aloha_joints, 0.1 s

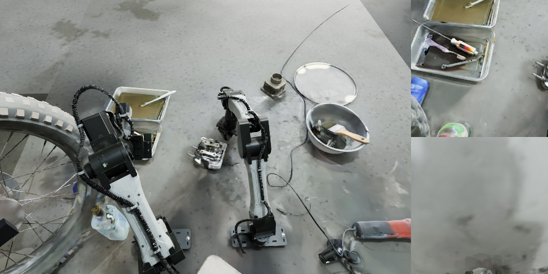R joints 9 137 114 -73 -5 42, 432 -94 25, -11 8 -99, -55 -83 0, 15. L joints 29 60 96 -84 16 23, 203 232 371, 70 5 -71, 1 -100 -7, 94. Camera -190 20 968, 56 -1 -83, -3 -100 -1
[0.504, 1.042, 1.674, -1.473, 0.287, 0.409, 1.00, 0.154, 2.391, 1.992, -1.266, -0.092, 0.733, 0.16]

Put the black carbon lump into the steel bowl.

[0.504, 1.042, 1.674, -1.473, 0.287, 0.409, 1.00, 0.114, 2.289, 2.111, -1.437, -0.084, 0.669, 0.00]
